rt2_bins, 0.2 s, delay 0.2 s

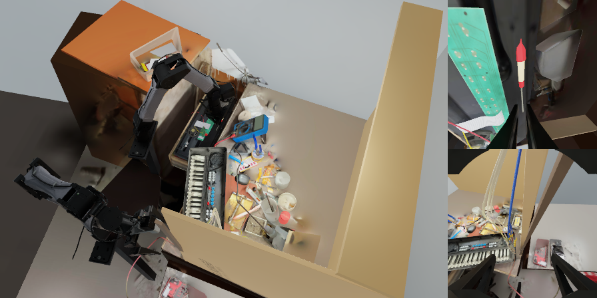R 275 -275 407, 85 0 -53, 0 -100 0, 92. L 314 425 35, 13 -7 -99, 95 -26 14, 13. Camera 504 -511 1355, -9 51 -86, 99 17 0

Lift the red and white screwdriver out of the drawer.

0 128 128 128 128 128 128 0 128 128 128 128 129 128 216
